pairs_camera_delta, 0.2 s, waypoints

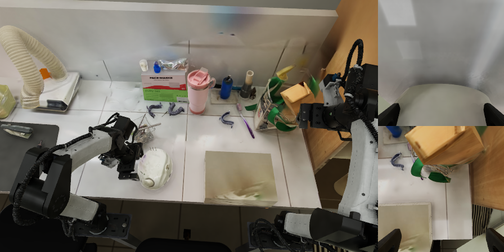R 372 -18 681, 2 7 100, 100 8 -3, 94. L -194 160 897, 30 55 78, 5 -83 56, 94. Camera 884, 0 -53 -85

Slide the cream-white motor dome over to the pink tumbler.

R: position x=+0 y=+0 z=+0 | L: position x=+19 y=+0 z=-5 rotation rx=+0.4 ry=+2.6 rz=-1.6
